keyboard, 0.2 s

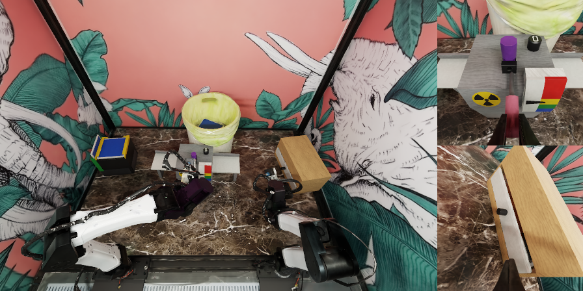R 316 810 448, 47 38 80, 74 -66 -12, 0. L -83 676 394, 3 51 86, 100 1 -4, 14. Camera 904, 2 77 63, 100 -3 0

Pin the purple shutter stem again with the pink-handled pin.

L> a1 w4 x14
